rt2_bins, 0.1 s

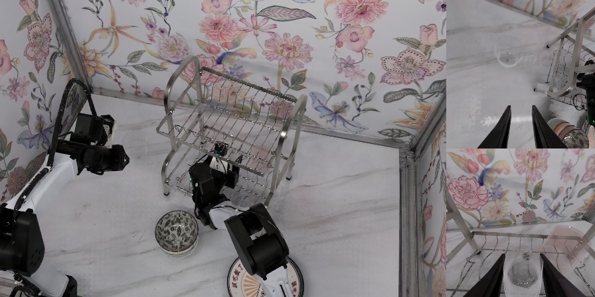R 511 -15 114, 97 -22 -14, -21 -98 4, 52. L 384 274 171, 54 -19 -82, 10 -95 29, 32. Camera -251 -175 1204, 58 14 -80, 24 -97 0

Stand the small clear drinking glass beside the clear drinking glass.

0 117 130 131 129 129 132 126 123 125 129 126 123 124 154
